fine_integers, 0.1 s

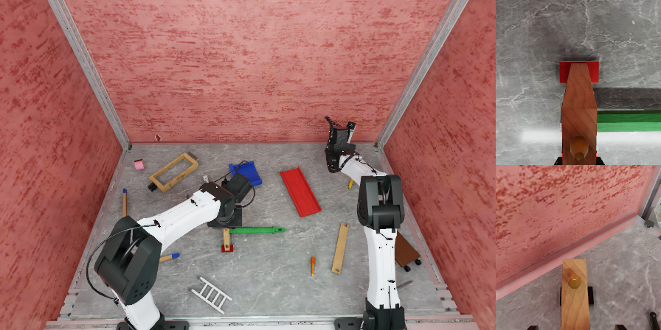R 652 -363 94, 73 -46 -50, -53 -85 0, 47. L 304 107 97, 26 0 -97, 1 -100 0, 16. Camera -101 51 885, 63 -2 -77, -1 -100 1
65158,-36281,9404,24003,-6938,13929,4681,30448,10723,9746,-31109,-169,-4136,1590

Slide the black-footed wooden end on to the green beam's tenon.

65570,-36472,9512,24203,-6709,13926,4784,30448,10722,9746,-31109,-169,-4136,0
